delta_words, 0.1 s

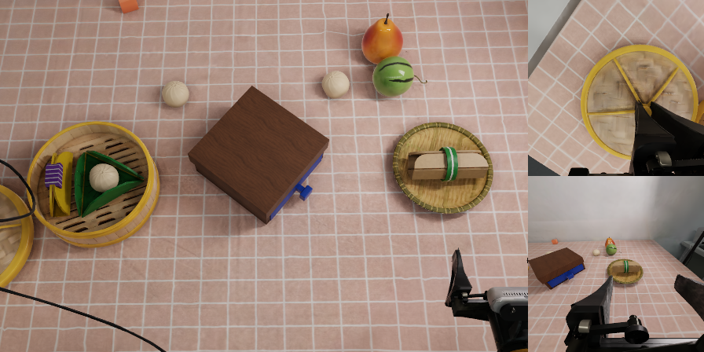R 310 755 179, 1 30 95, 100 -1 -1, 99. L -539 887 264, -18 96 22, 77 0 64, 15. Camera 941, -2 93 38, 100 2 0

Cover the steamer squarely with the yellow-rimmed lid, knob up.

R right 0 tipaway 0 open 1 L right 1 up 67 away 5 tipaway 2 cw 2 tipleft 2 close 5
